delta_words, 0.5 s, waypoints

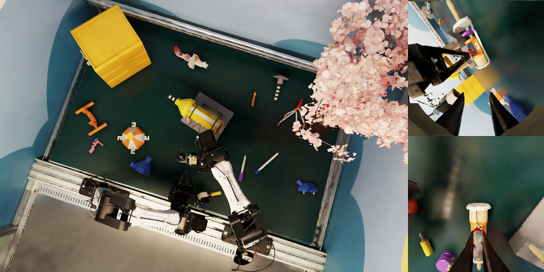R -10 1345 80, -27 96 0, 5 1 100, 14. L -76 1310 14, 9 47 88, -51 78 -37, 46. Camera 1404, 0 99 13, 100 0 0

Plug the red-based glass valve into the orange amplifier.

R right 3 down 10 away 2 tipaway 0 close 14 L right 0 tipaway 0 open 1
